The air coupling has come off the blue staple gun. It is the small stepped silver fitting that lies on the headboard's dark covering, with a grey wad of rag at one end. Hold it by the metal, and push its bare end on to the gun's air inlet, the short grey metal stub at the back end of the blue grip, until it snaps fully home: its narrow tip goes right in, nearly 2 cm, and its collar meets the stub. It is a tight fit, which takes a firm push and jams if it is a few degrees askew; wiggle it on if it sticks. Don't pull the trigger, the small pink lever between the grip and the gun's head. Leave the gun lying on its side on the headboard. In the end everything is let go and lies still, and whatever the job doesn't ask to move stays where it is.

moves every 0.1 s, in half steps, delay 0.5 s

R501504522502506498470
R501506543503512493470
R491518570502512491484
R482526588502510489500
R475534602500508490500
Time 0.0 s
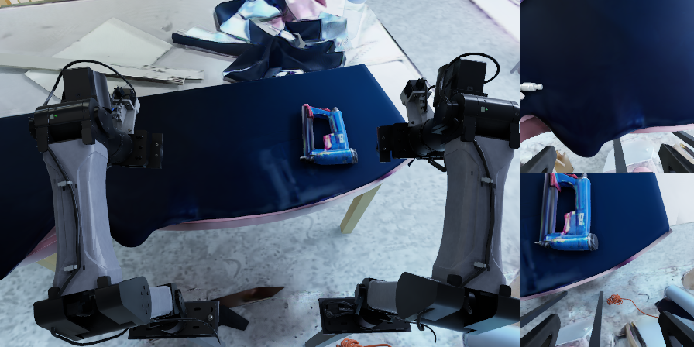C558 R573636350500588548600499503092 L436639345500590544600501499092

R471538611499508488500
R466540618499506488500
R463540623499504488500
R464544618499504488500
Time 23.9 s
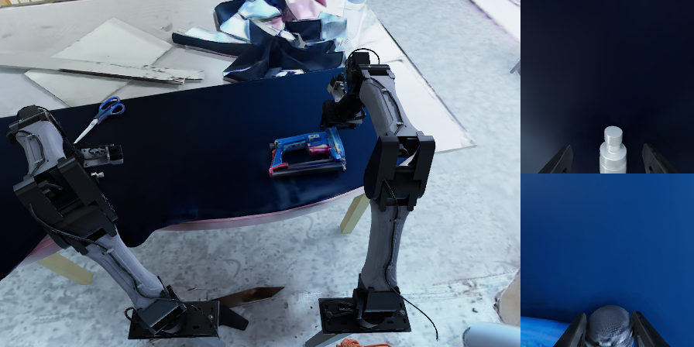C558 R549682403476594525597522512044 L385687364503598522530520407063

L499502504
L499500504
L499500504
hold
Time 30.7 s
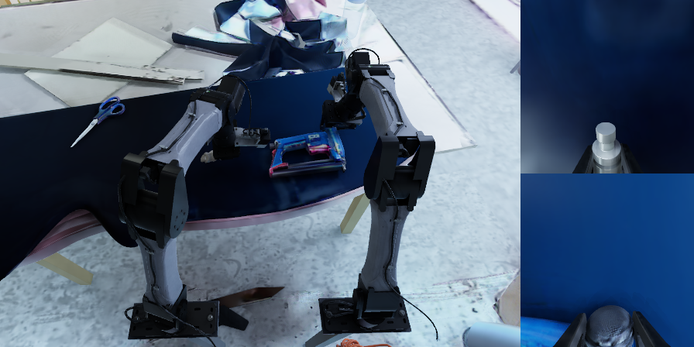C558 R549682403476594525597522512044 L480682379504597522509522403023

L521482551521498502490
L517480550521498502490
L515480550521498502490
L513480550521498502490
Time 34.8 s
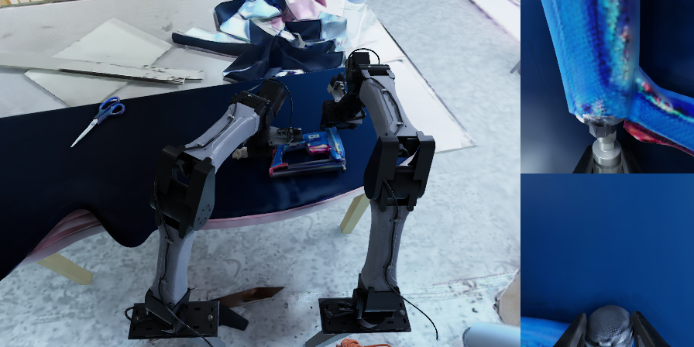C558 R549682403476594525597522512044 L499686385503595530510530405023

L503498497
L503498495
L501498496
hold
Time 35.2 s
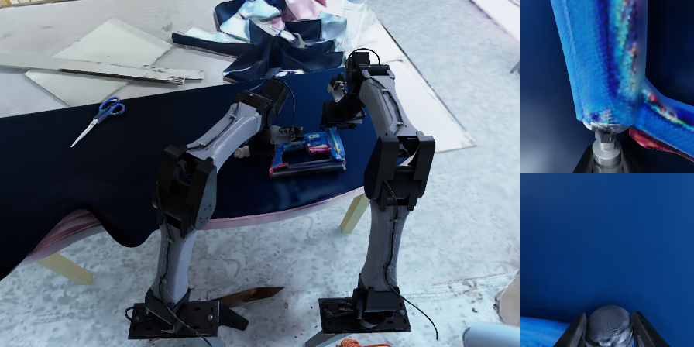C558 R549682403476594525597522512044 L500686386503595531510531405023

hold
hold
hold
hold
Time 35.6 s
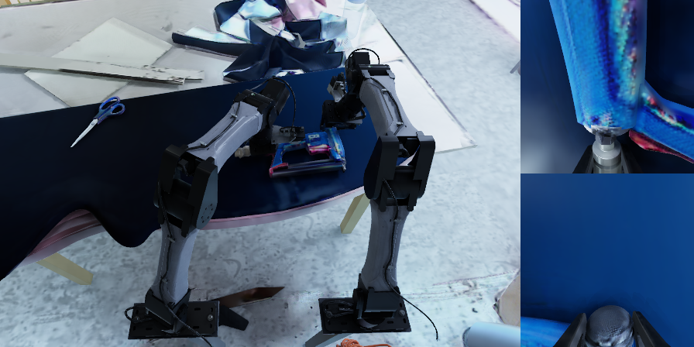C558 R549682403476594525597522512044 L501686386503595531510530405023

hold
R489504498498500502490 L518496500507504494490
R479504496497498507490 L538494498514506487490
R470504494498496509490 L555488498520510481490
R459504492497496513490 L570484501527512476490
R448506489495494515490 L588476501528516467490
R438506487494492518490 L609468501528520461490
R425506484493492522490 L629462501517526455490
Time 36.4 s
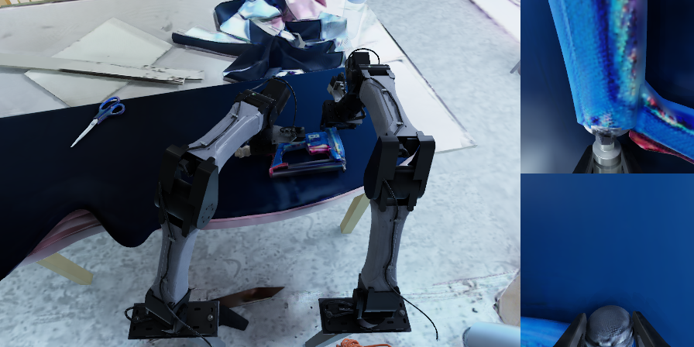C558 R549682403476594525597522512044 L501686386502595531509531405023

R414506480491490526490 L649454500507532449490
R407506477490488529490 L662450500498536445490
R398506475488488531490 L675448497491540441490
R396506473488488531490 L682448497488540435490
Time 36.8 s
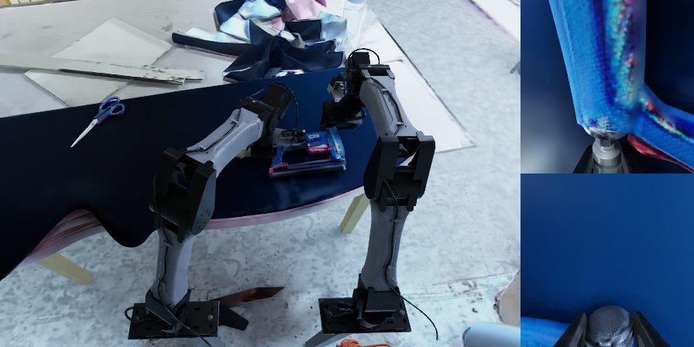C558 R549682403476594525597522512044 L501686386501592539510538408023

R392506474487488534490 L686448498489540431490
R392506472487488534490 L686450498493540430490
R392506472487488534490 L684450501499538431490
R392506472487488534490 L684448501515536429490
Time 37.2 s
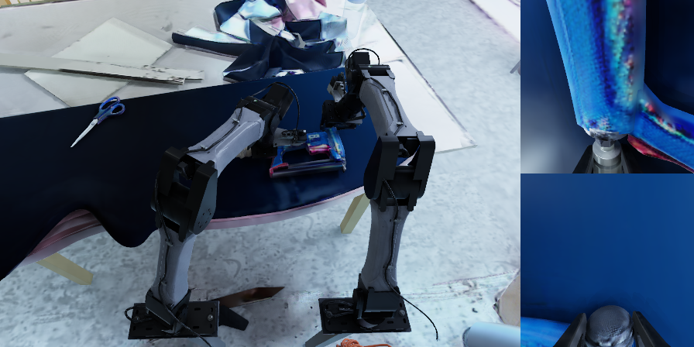C558 R549682403476594525597522512044 L501685386500593536509536407023

R391506470485488534490 L683446503528536430490
R391506470485488534490 L683444505538534430490
R391506470485488534490 L683440505544534431490
R409506475488490529490 L655450507543530444490
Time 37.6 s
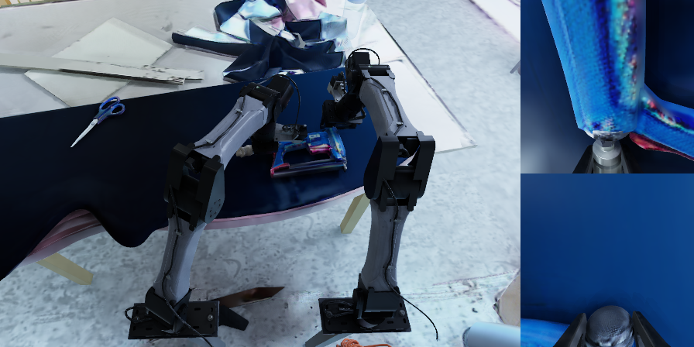C558 R549682404476594526597522513044 L502685385500597524510524403023

R426506479489492525490 L625460510540524457490
R448506485491496516490 L583474506523516473490
R469504490494498510490 L546488506511510485490
R486504493497500505490 L521494504499506494490
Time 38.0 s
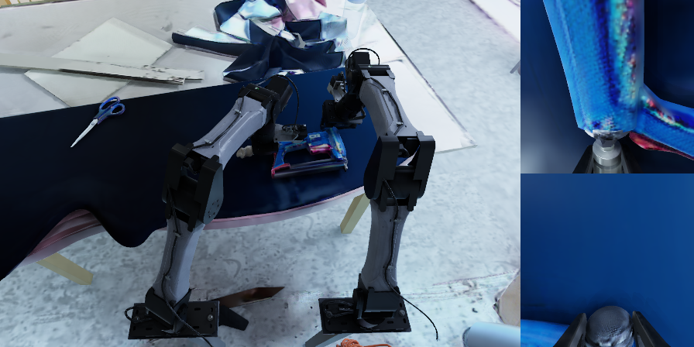C558 R549682404476594526597521513044 L502686385502597525511525404023

R503504497498502500490 L496502499491502504490
R501504496 L498502498492502502490
R499504496 L500502500494504501490
R499504496
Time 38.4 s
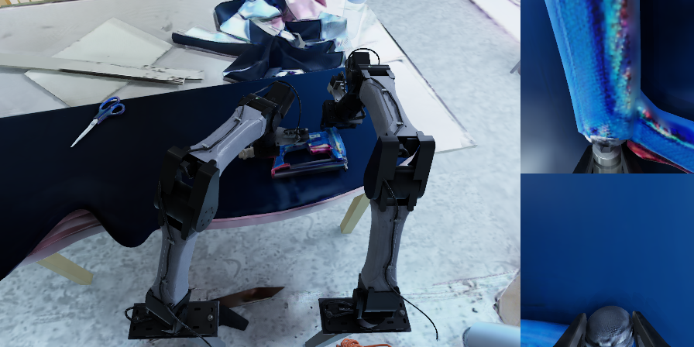C558 R549682404476594526597521513044 L504686385503594534511533406023

R499504496
R497504497
R497504497
R499504496
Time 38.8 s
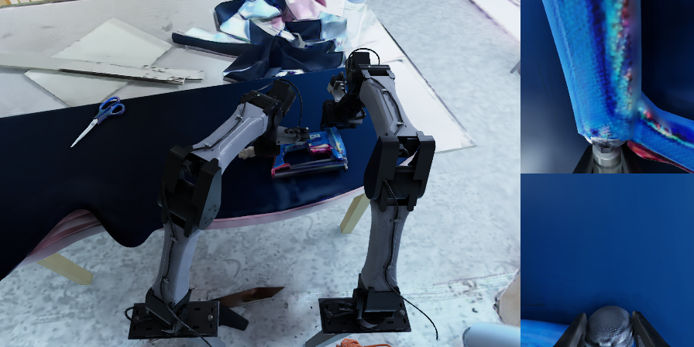C558 R549682404476594526597521513044 L504686385501595531511531406023

R499504496
R499504496
R497504497
R497504497
R497504497
R499504496
R482504494495500507490 L527494500500502490490
R465504489494498511490 L551488499500502480490
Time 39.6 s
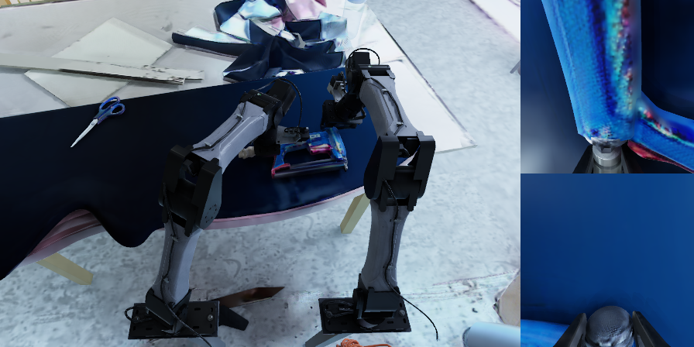C558 R549682404476593526597521513044 L504686385502595530511530405023

R444502486494496518490 L580478503501508469490
R426502481491494524490 L611468504508514459490
R407500477488492531490 L641454506520520451490
R387500471488488537490 L671442506532526442490
R372498466485486542490 L693428505545534433490
R357496462484486547490 L715412502555540425490
R350496459482484549490 L723404499558542420490
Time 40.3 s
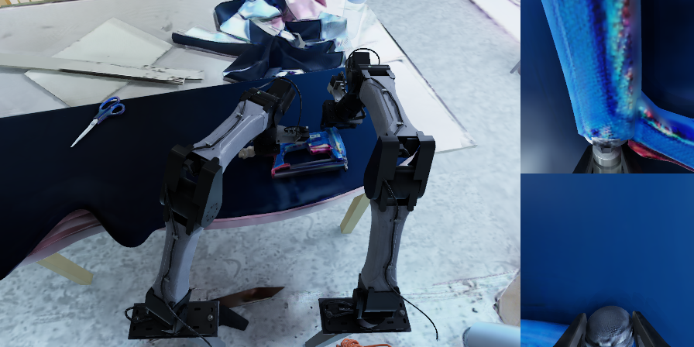C558 R549682404476593526597521513044 L504686385502596529511528405023

R343494456480484551490 L733394497557546414490
R345494456480484551490 L732396495543546415490
R346494458480484551490 L730398495529548416490
R346494458480484551490 L730400495523546417490
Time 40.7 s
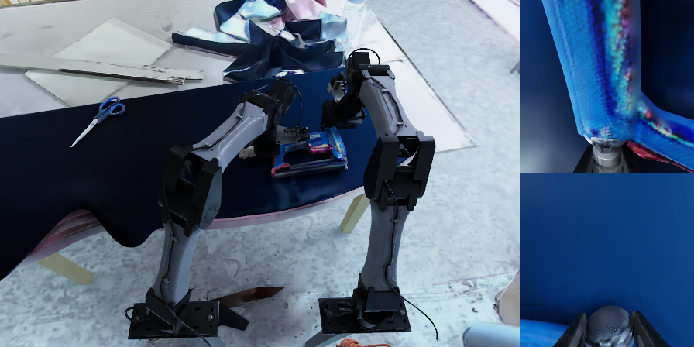C558 R549682404476594526597521513044 L504686385502595532511532406023

R346494458480484551490 L732400495521544418490
R346494458480484551490 L732398495530542420490
R346494458480484551490 L732396495540542422490
R370496465485486544490 L692418499531536434490
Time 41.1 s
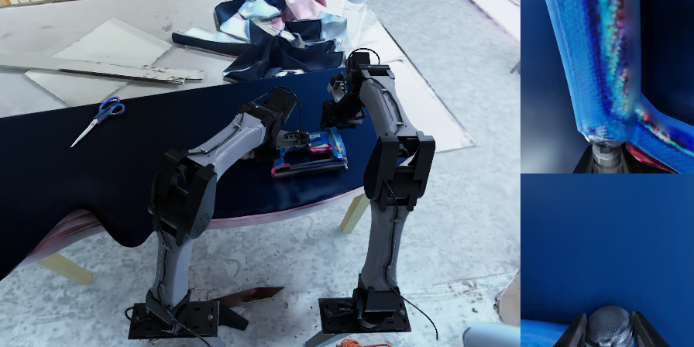C558 R549682404476594526597521513044 L504686385502591542511541410023

R394500472487490536490 L657438505519528447490
R426500479491494524490 L610460505506518462490
R456504487493498516490 L564480504493508477490
R480504492495500507490 L531492499485502489490
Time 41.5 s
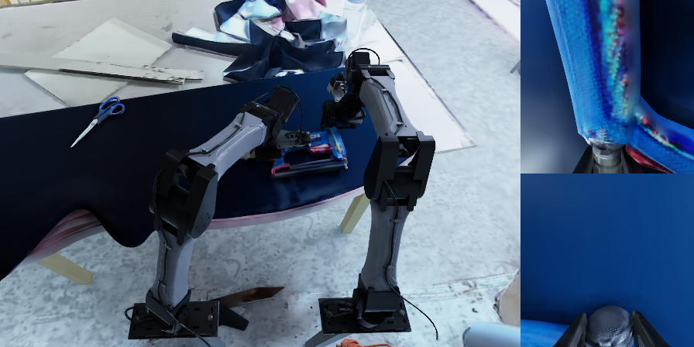C558 R549682404476594526597521513044 L504686385503591541511541409023

R503504497498504498490 L497502495484496501490
R503504495 L499502494490496502490
R499504496 L501500496
R499504496 L501500496
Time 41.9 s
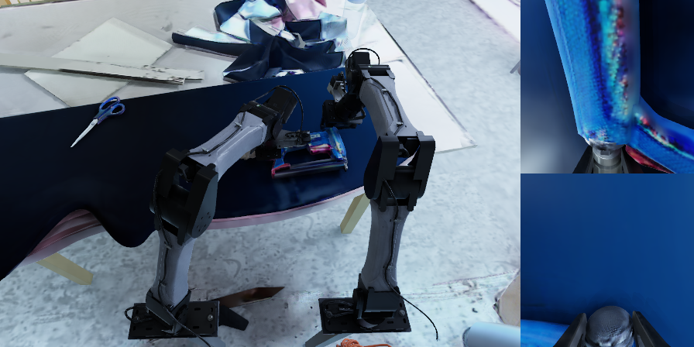C558 R549682404476594526597521513044 L504686385502591541511540409023

R499504496 L501500496
R499504496 L501500496
R499504496 L501500496
R499504496
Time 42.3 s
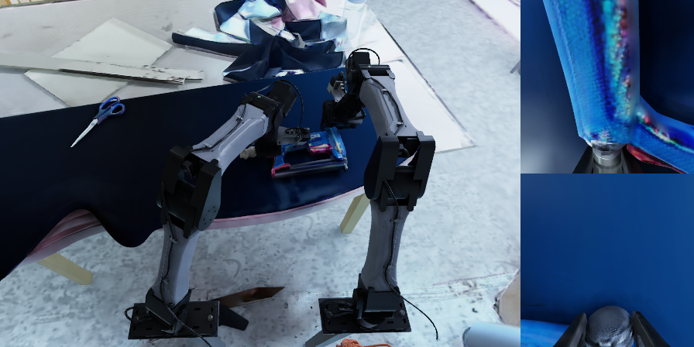C558 R549682404476594526597521513044 L504686385503594533511532406023

R499504496
R499504496
R499504496
R499504496
R499504496
R499504496
R499504496498502500521 L502500500502498500514
R499504496498502500521 L502500500502498500508
R499502496498502502516 L500500500500498498505
R498488498
R498488498
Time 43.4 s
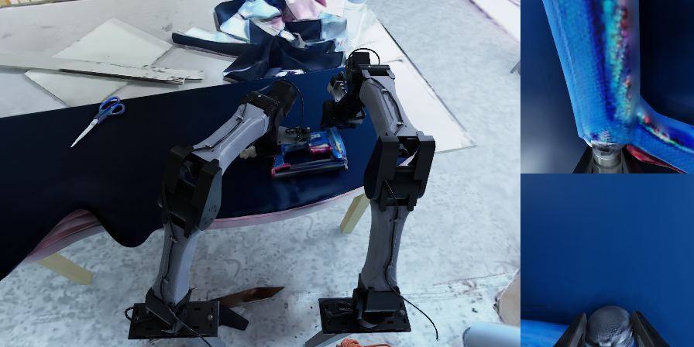C558 R549682404476593526597521513044 L504686385502595532511532406023

R496488499
R496488499
R496478499 L500492498501500496508
R498468498505502503500 L501482494503500495508
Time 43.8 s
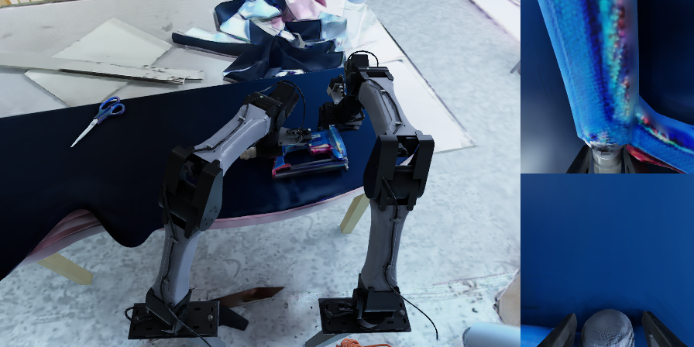C558 R550684403477594525597521513062 L505686385500595533511532406030

R497446497511502504500 L499462488507500492515
R497424497515502503500 L498440482510500492510
R496398493521502504500 L493418477514500489511
R498374490528502504500 L485400479520500489507
R497358488531502503500 L461402480521500491500
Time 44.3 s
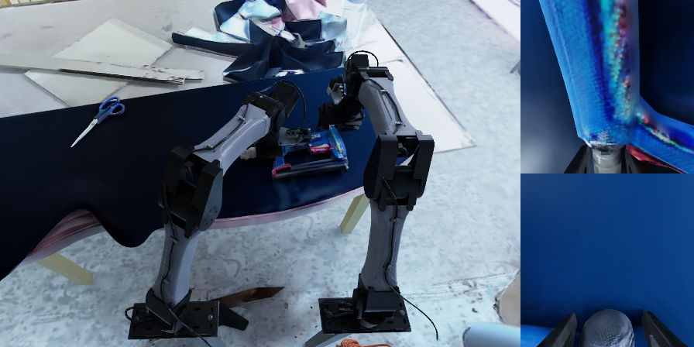C558 R550684403477594525597521513062 L505686385500595532512532406035

R497344486536502505500 L441414482519498494500
R495356487534502505500 L430436487516498497500
R495376487528500506500 L423450496514498499500
R494400491522500506500 L431464505513500501500
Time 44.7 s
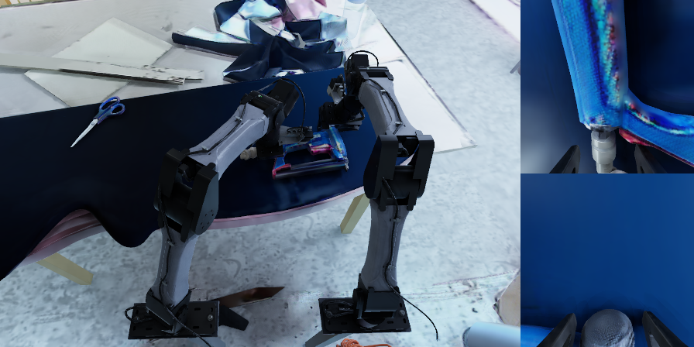C558 R550683403477594525597520513063 L506680382505594534513533407052

R494412493520500506500 L449472509513500501500
R492414493520502506500 L469476509513502501500
R494414493520502506500 L477478509513502501500
R494414493520500506500 L480478511513502503500
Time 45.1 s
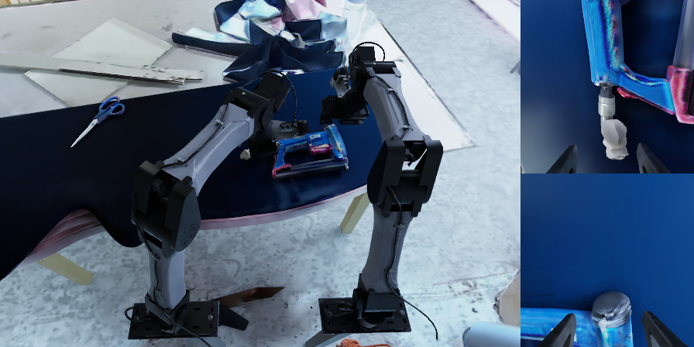C558 R550674402478592532597519514063 L501669377510592539515537408054

R494414493520500506500 L480476511513502503500
R494416493520500506500 L478476511513500503500
R495426495517502504500 L480476511513500503500
R495448497511500504500 L480478511511498502500
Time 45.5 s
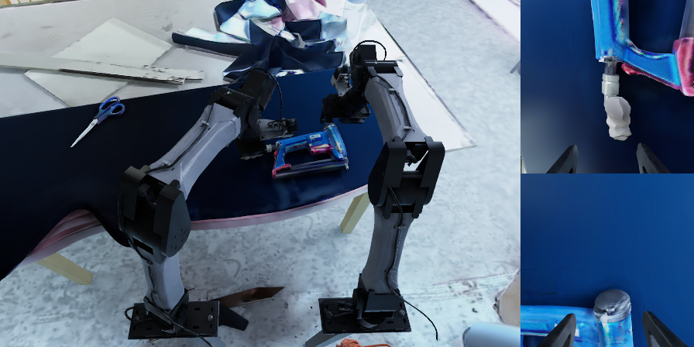C558 R550673402478592533597519514063 L495668377510591539516537409054

R496472499505500503500 L484484512509498502500
R496494501 L490496508
R495506497 L495502503
R495508497 L498504500
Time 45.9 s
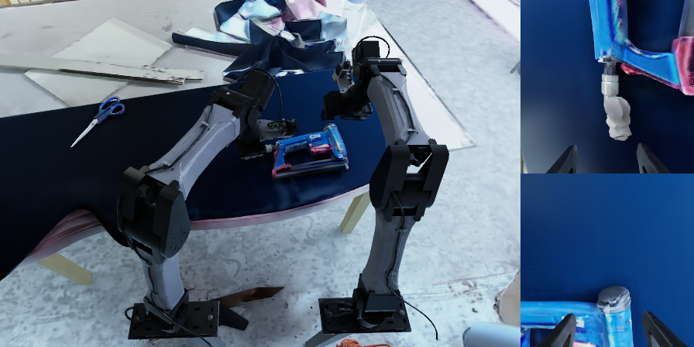C558 R550669402478591536597518514063 L495668377510591539515538409054

R498506498
R498506500
R498508500
R498508502
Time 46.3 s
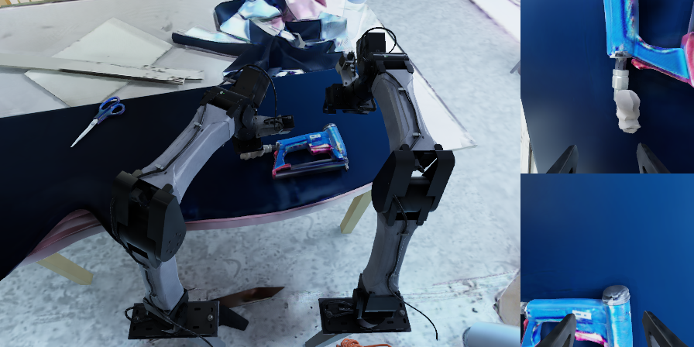C558 R550662402477588542597518515063 L493665378511589544515542411054

R500510502
R500510502
R500510502
R500508502
